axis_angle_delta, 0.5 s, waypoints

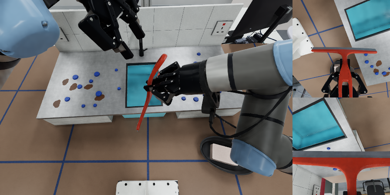R 385 -13 360, 28 76 -59, -94 35 1, 19. L 399 22 497, -18 -50 -85, 94 -34 0, 66. Camera 154 -2 700, 49 0 -87, -2 -100 -1

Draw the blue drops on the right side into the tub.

right position: 6.5 -5.0 -5.6; rotation: -0.86 -0.32 0.40 18.7; gripper: 0.0
left position: 0.0 0.0 0.0; rotation: 0.32 0.95 -0.01 0.1; gripper: 6.6
